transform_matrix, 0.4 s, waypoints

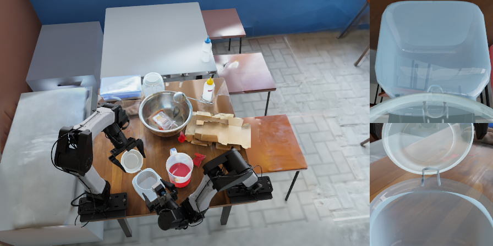R 16 94 86, 82 55 -16, 56 -83 1, 88. L 115 164 137, -57 -40 -72, 57 -82 0, 94. Camera -376 18 1111, 56 -7 -83, -12 -99 0
right matrix: 0.129 0.556 0.821 0.016 0.092 -0.831 0.549 0.094 0.987 0.005 -0.158 0.086; gripper: 0.088
left matrix: 0.590 0.573 -0.568 0.115 0.415 -0.819 -0.396 0.164 -0.693 -0.002 -0.721 0.137; gripper: 0.094

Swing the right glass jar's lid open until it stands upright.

right matrix: 0.124 0.583 0.803 0.012 0.148 -0.811 0.566 0.093 0.981 0.049 -0.187 0.075; gripper: 0.086
left matrix: 0.589 0.573 -0.570 0.113 0.412 -0.820 -0.398 0.165 -0.695 -0.001 -0.719 0.141; gripper: 0.095
